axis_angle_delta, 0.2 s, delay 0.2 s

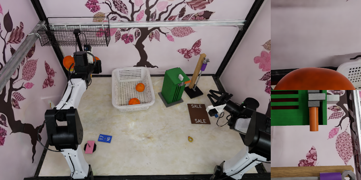R 395 -340 208, 77 63 1, -1 1 100, 34. L 564 305 298, 92 -7 -38, -7 -100 0, 69. Camera -139 77 873, 65 -1 -76, -2 -100 -1

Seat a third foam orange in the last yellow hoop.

right position: 0.0 0.0 0.0; rotation: -0.64 -0.77 -0.02 0.1; gripper: 3.4
left position: 0.1 -0.1 0.1; rotation: 0.25 -0.89 -0.38 0.6; gripper: 9.4
